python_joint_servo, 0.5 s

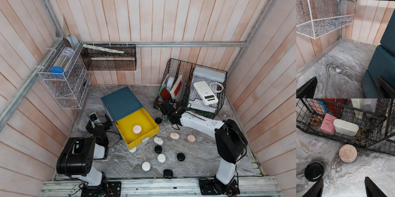R joints 39 107 76 -34 26 42, 381 -86 85, 57 -8 -82, -14 -99 0, 67. L joints 0 91 13 69 -23 -9, 363 370 110, 91 38 -15, 40 -92 7, 97. Camera -111 66 888, 63 -1 -78, -2 -100 0
right.servo_j([0.689, 1.864, 1.334, -0.593, 0.454, 0.729])
right.gripper.move(0.067)
left.servo_j([-0.008, 1.590, 0.227, 1.206, -0.395, -0.150])
left.gripper.move(0.097)

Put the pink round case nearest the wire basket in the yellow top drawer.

right.servo_j([0.677, 1.903, 1.338, -0.574, 0.462, 0.745])
